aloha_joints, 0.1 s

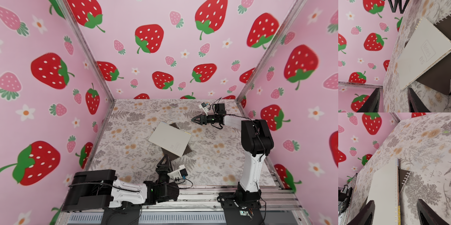R joints 5 124 80 -7 -68 -5, 459 -114 103, 17 94 -29, 67 -32 -67, 62. L joints -85 82 18 30 -74 39, 179 74 119, 98 -16 -15, -19 -28 -94, 40. Camera -51 64 799, 64 0 -77, -1 -100 0
[-1.492, 1.434, 0.318, 0.524, -1.295, 0.682, 0.42, 0.081, 2.159, 1.399, -0.128, -1.187, -0.083, 0.64]

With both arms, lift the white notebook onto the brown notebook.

[-1.492, 1.434, 0.318, 0.524, -1.295, 0.683, 0.42, 0.088, 2.129, 1.408, -0.184, -1.186, -0.077, 0.65]
